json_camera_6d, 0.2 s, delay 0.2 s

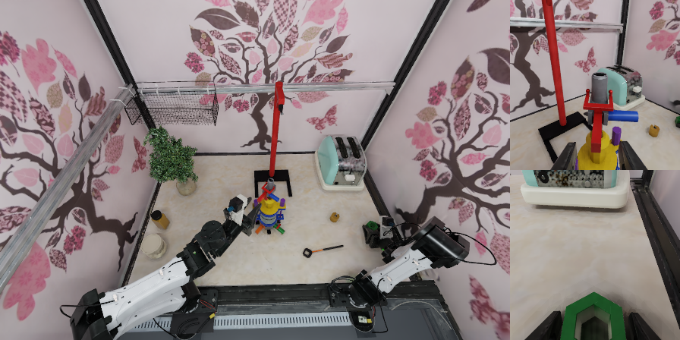R 526 258 929, -9 -45 89, 100 -6 7, 56. L -5 114 686, 61 -62 50, 80 46 -40, 34. Camera 894, -1 -65 -76
{"right": {"position": [0.526, 0.258, 0.929], "rotation": [-0.026, -0.891, -0.454, 0.996, -0.063, 0.068], "gripper": 0.056}, "left": {"position": [-0.005, 0.114, 0.686], "rotation": [-0.020, -0.636, -0.771, 0.795, 0.458, -0.397], "gripper": 0.034}}

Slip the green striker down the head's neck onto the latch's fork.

{"right": {"position": [0.526, 0.258, 0.929], "rotation": [-0.025, -0.891, -0.452, 0.996, -0.062, 0.067], "gripper": 0.014}, "left": {"position": [-0.005, 0.114, 0.686], "rotation": [-0.019, -0.636, -0.771, 0.795, 0.458, -0.397], "gripper": 0.035}}
